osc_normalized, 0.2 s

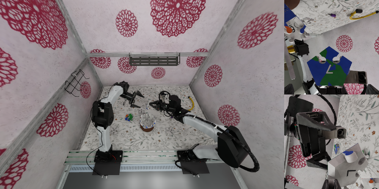R 319 -10 229, 39 88 -26, 15 -34 -93, 8. L 354 66 209, -22 -89 -39, 90 -34 27, 93. Camera -56 59 799, 64 0 -77, 0 -100 0

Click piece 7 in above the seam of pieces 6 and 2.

[-0.001, 0.004, -0.002, 0.000, 0.000, 0.000, 1.00, 0.002, -0.002, 0.002, 0.003, 0.006, -0.007, -1.00]
